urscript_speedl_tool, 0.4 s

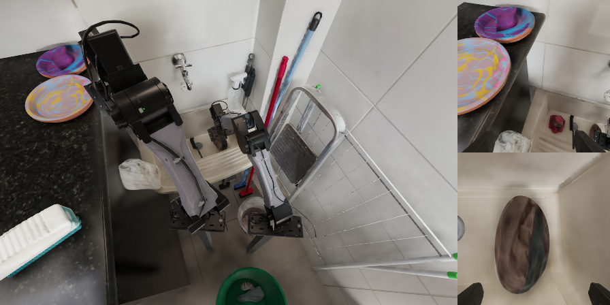R -16 930 667, -3 92 39, 93 -11 34, 91. L -252 349 381, -55 49 68, 78 0 63, 69. Camera 1055, 2 86 51, 100 -2 0

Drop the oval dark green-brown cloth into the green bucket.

speedl(in_tool([-0.001, -0.002, 0.001, -0.01, 0.00, 0.00]), a=5) # right
rq_move(1) # right
speedl(in_tool([0.000, 0.000, 0.000, 0.00, 0.00, 0.00]), a=5) # left
rq_move(63) # left
